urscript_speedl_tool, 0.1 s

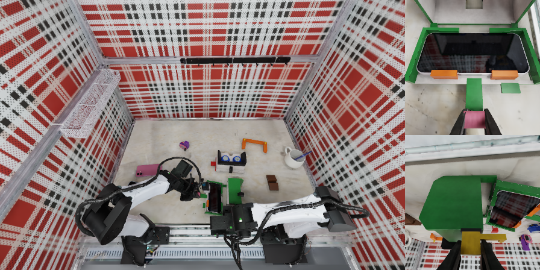R 132 764 203, 4 86 50, -100 1 7, 20. L -24 828 290, 58 82 -4, -7 0 -100, 22. Camera 885, 0 77 63, 100 0 0

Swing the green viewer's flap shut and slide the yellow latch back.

speedl(in_tool([0.009, 0.001, 0.002, 0.00, 0.00, 0.00]), a=5) # right
rq_move(238) # right
speedl(in_tool([0.166, -0.002, -0.057, 0.07, -0.64, 0.06]), a=5) # left
rq_move(207) # left
